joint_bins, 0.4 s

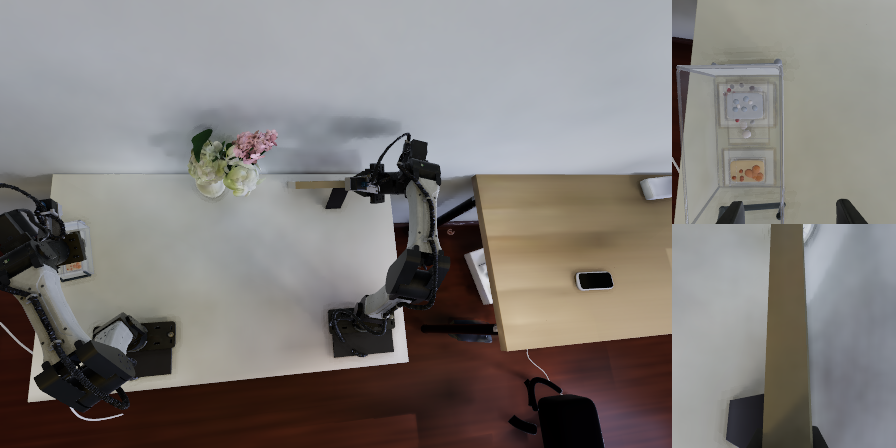R joints -13 101 88 -73 -51 -112, 355 -259 205, 22 74 -63, 94 2 35, 19. L joints 33 68 54 -57 9 23, 226 427 141, 36 6 -93, 16 -99 0, 46. Camera 4 -6 1158, 24 -21 -95, -8 -98 19

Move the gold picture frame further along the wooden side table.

128 128 141 115 128 128 0 128 128 128 128 128 128 123
